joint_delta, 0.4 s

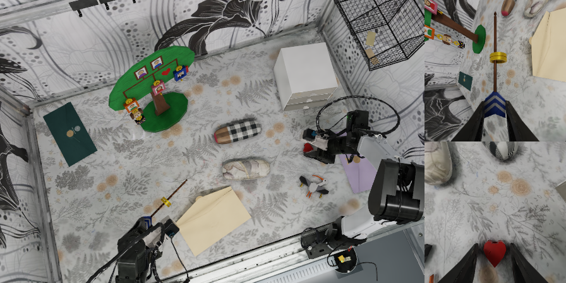R joints -27 101 49 -34 -37 -81, 300 -342 17, 33 52 -79, 83 -56 -2, 52. L joints -24 38 43 -51 -4 50, 205 232 190, 67 -19 -71, -72 -38 -58, 31. Camera 116 69 1112, 27 -9 -96, -31 -95 0

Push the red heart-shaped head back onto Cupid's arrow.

R500499497505500499501 L500500500500500500469
